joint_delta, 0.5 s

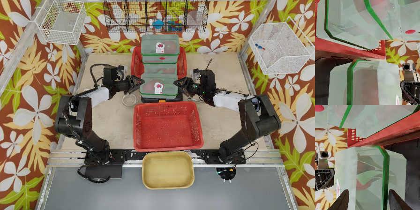R joints 20 89 42 19 -34 58, 358 -75 142, 49 78 -40, 1 -46 -89, 52. L joints -8 90 47 4 47 -43, 367 129 144, 42 -80 -43, -7 -50 87, 52. Camera -185 27 887, 49 1 -87, 0 -100 -1

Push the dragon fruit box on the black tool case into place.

R498496497485480500496 L500497496499512499494
